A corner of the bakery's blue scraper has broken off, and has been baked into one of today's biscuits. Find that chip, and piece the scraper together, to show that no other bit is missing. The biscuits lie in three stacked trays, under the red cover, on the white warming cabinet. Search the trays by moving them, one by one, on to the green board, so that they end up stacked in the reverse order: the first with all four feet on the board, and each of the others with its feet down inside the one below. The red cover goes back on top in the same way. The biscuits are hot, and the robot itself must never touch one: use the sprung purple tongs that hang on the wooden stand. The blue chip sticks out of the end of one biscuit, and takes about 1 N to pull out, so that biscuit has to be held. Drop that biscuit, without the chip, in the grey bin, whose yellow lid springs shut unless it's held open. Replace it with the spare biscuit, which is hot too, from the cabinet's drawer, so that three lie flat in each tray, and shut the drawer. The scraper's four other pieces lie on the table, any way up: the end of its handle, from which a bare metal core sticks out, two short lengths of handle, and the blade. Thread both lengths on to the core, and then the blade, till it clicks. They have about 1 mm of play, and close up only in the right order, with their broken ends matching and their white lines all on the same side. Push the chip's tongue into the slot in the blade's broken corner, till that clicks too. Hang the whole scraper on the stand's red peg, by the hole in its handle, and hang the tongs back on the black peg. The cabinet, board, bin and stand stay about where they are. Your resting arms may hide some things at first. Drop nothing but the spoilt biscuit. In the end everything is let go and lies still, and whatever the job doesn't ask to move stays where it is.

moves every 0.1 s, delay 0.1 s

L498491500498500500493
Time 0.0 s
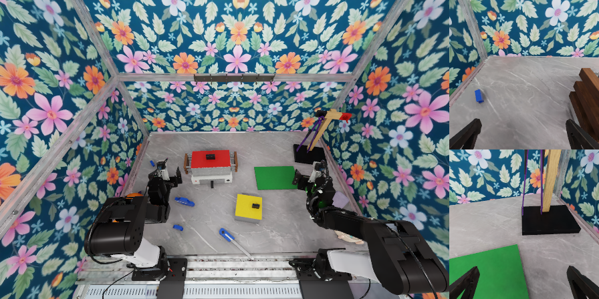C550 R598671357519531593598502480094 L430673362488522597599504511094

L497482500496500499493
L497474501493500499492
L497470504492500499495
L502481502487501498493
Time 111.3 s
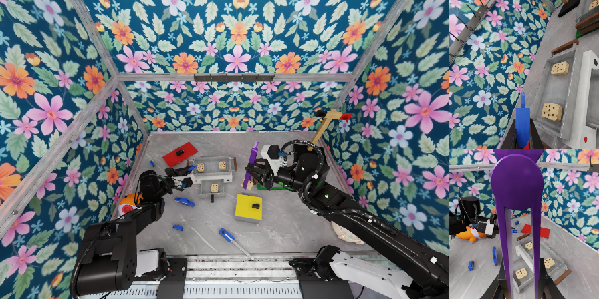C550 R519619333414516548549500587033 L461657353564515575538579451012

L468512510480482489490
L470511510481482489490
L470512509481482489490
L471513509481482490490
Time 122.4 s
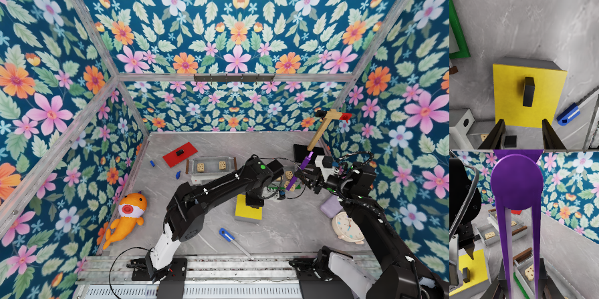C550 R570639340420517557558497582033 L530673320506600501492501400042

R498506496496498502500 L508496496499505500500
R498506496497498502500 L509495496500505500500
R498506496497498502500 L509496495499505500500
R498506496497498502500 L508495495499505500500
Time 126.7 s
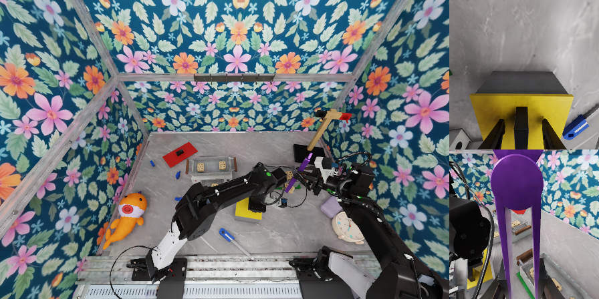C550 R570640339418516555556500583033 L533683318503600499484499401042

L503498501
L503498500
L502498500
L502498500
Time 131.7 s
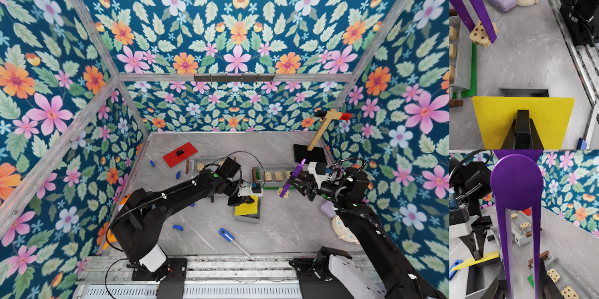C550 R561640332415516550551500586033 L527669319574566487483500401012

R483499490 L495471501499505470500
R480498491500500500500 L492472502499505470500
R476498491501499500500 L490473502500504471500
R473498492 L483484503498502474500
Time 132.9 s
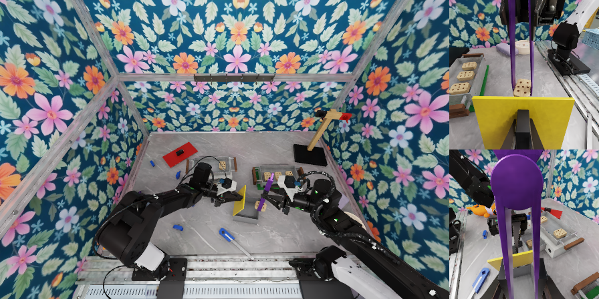C550 R533643319409519538538502592033 L516664320596524484483500401012

R482500505503505502500 L499499503
R489503507503505502500 L499499503
R492503507503505503500 L500499503
R496505507504505503500 L500499503
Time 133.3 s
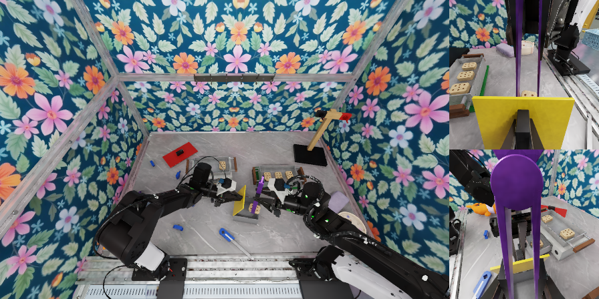C550 R528647318409521537538502592033 L516664320596523483483500401012

R497506506504504503500 L500499502
R497507505505503503500 L500500502
R498508505505502503500 L500500502
R499512504504502503500 L500500502
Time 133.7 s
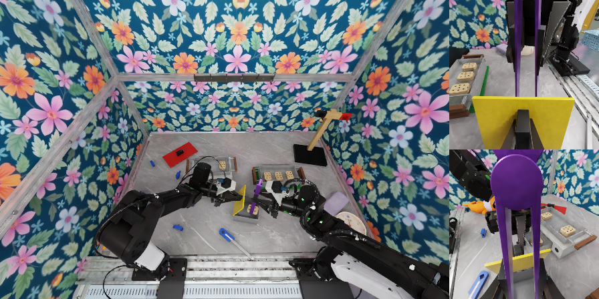C550 R527652319410520538540502592033 L516664320596522483483500401012

R499510503504502503500 L500500502
R499507504505502503500 L500499502
R499503504505502503500 L500500502
R499500504506502504500 L500500502
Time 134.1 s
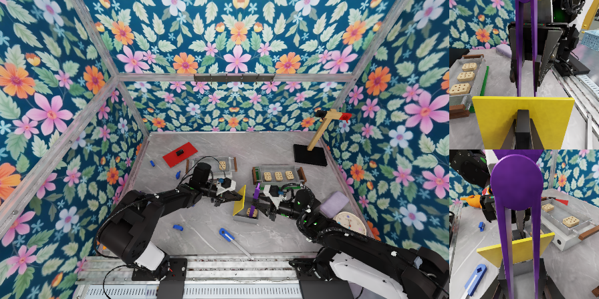C550 R527660318410522538540504592033 L516664320596522483483500401012

R499494504506502504500 L500500502
R499494505506502504500
R499495504505502503500
R499499504504502503500
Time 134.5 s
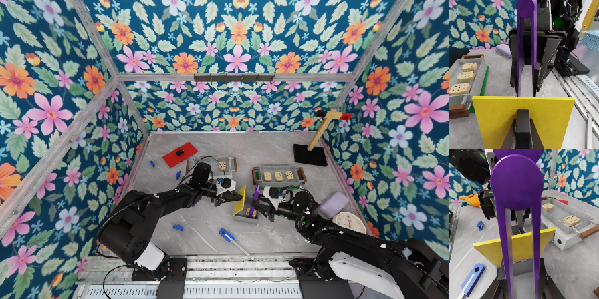C550 R527662319410520539540502592033 L516664320596522483483499401012

R500500504504503502500
R500500504503503502500
R500499503502502502500
R500498503502502501500
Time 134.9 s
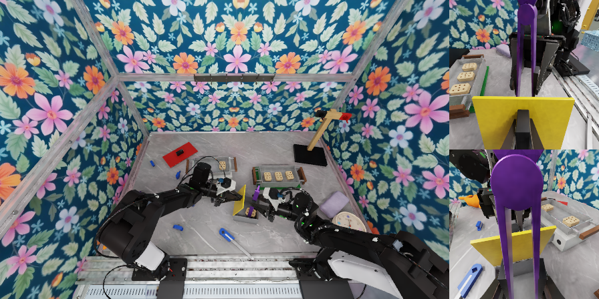C550 R527663319410518539540501592033 L516664320596522483483499401012

R500498502
R500498502
R500498502
R500498502
R500498502
R500498502
R500498502
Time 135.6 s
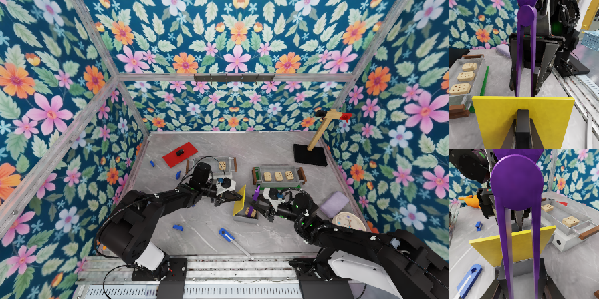C550 R527663319410518539540501592033 L516664320596522483483499401012

R500498502
R500498502
R500498502
R499498501
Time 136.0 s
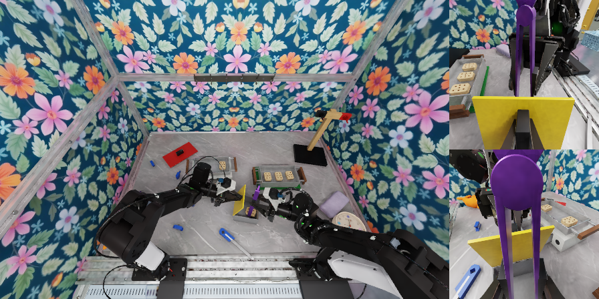C550 R527663319410518540541501591033 L516664320596522483483499401012

R499498500
R499498500
R499498500
R499498499
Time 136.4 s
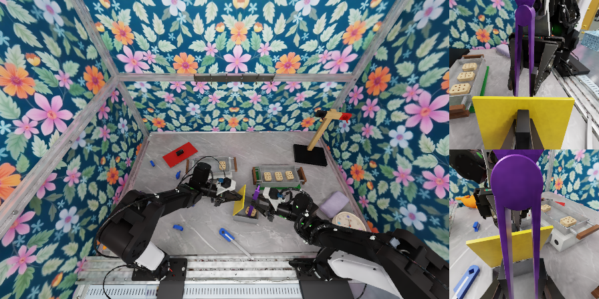C550 R527663320411517541542500591033 L516664320596522483483499401012

R499498499
R499498500
R500498499
R500498499
hold
R500498499
R499498499
hold
hold
hold
R500498500500500501508
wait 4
R500498500501500500514
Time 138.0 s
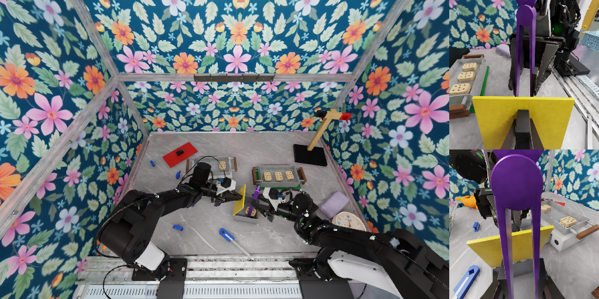C550 R527663320411517541542501591033 L516664320596522483483499401012

R500498500501500500505
hold
R500500500500500500495
hold
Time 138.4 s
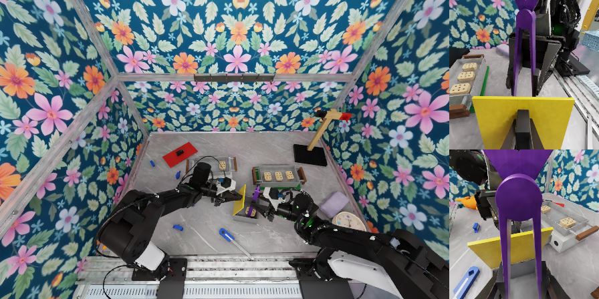C550 R527663320410517541542500591040 L516664320596522483483499401012

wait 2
R499490499
R498479499
R498470500
R497465503
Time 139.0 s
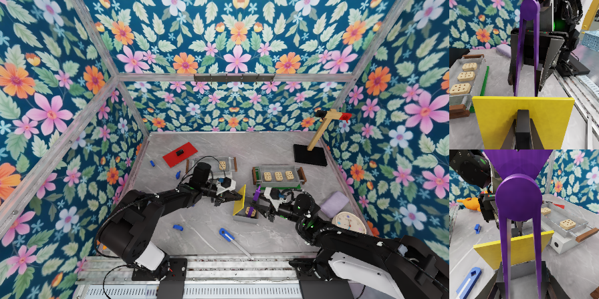C550 R527659319410515541542499591039 L516664320596522483483499401012

R497470503497500498500
R498475502495500497500
R500477502495501496500
R503477504495501496500
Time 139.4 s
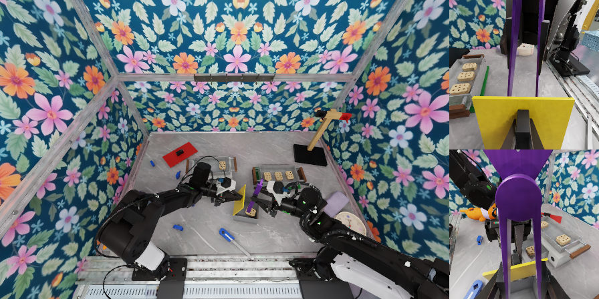C550 R526647320410513541541498591039 L516664320596522483483499401012

R513480508496502497500
R523484513497504497500
R533491516497504497500 L500505499500500506500
R536493515498503498500 L501510497499499511500
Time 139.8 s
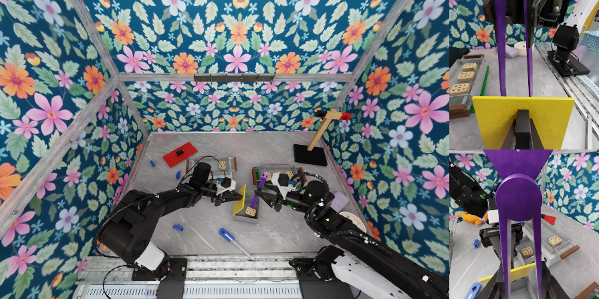C550 R531641323412515546546500589039 L516664321596522483483499401012

R529494511 L500512496498499513500
R528493509500499498500 L500516493498498515500
R529491509500498499500 L499519492498498518500
R526490508501498499500 L498520493497497518500
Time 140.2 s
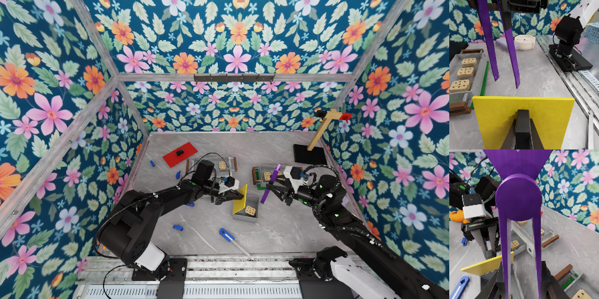C550 R543641329416517552553501585039 L517665321594531484483499401012

R529492510501499499500 L499520493497497520500
R529494510500498499500 L499520494498496522500
R527493510 L498520494498496521500
R528492511500498499500 L498519494499496521500
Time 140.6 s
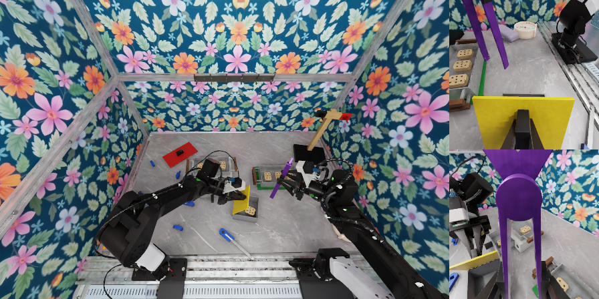C550 R554639335419517556557501582039 L520666321589543485483499401012

R529492510501498499500 L498519494499497522500
R526492508 L498518493499497520500
R516494504 L500518493499498522500
R503495498500495500500 L502517492500499523500
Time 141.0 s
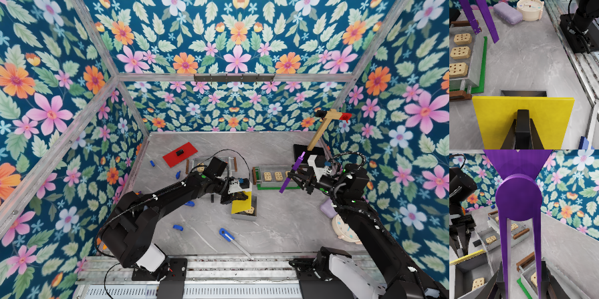C550 R565638340422517560561500579039 L521668322580558489487500401012

R497495495500495501500 L504518491500500525500
R498495496500497501500 L504518491500500525500
R498495497 L503517491500500525500
R499495497 L502516490501500525500
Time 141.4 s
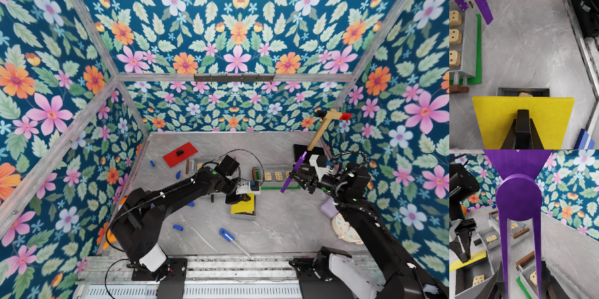C550 R565638340421517558559500580039 L524671322565575492488500401012

R499495497 L502515490501500524500
R499495497 L502515490501501524500
R499495497 L504511489501501520500
R499495497 L505508489501502515500
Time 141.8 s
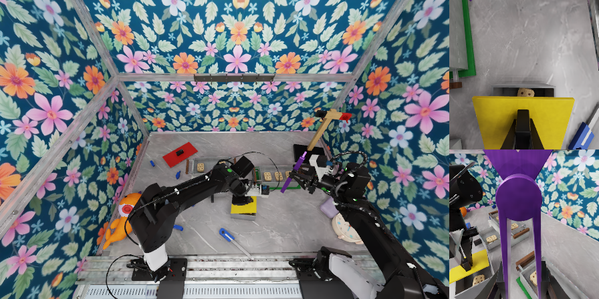C550 R565638340421517558559500581039 L527675321546588494488500401012

R499496498 L506504489500502509500
R499496498 L508502489499503506500
R499497499 L510501489499503505500
R499497500 L512500488499504504500
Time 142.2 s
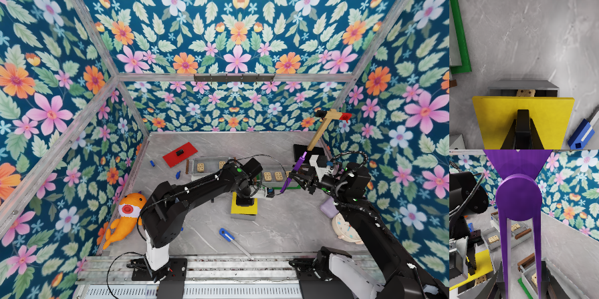C550 R565638339420517557558500582039 L528678321535593496487500401012

R500497500 L514498487500504503500
R500497500 L514497488500504501500
R501497500 L513496488499504499500
R500497500 L511495489498503498500
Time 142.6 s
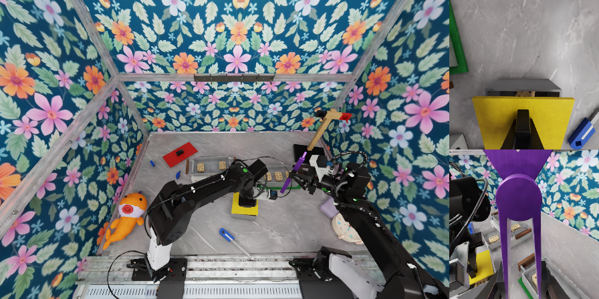C550 R565638339419517557558500582039 L529679321529596496486501401012

R500497500 L511495489498503497500
R500497500 L511494489498503497500
R500497500 L511494489498503496500
R500497500 L511494489498503496500
R500497500 L511494489498503496500
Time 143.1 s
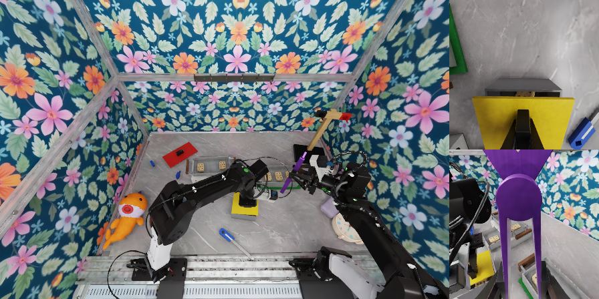C550 R565638339419516557558501582039 L529679321528596496486500401012

L511494489498503496500
L511494489498503496500
L510494490498503496500
L509494491498502497500
